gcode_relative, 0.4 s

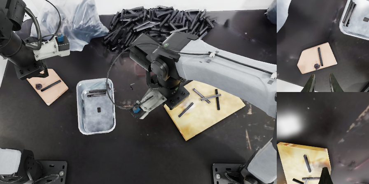R 204 -75 76, -3 -3 -100, 78 63 -4, 0. L 271 278 124, 7 -11 -99, -90 -43 -1, 26. Camera -31 -12 706, 38 3 -92, 2 -100 -2

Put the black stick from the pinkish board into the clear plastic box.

T1 G91 G1 X-12.6 Y-49.6 Z-20.9 A0.4 B0.0 C3.1 S0.0
T2 G91 G1 X1.0 Y-0.1 Z0.0 A0.0 B0.0 C0.0 S25.6
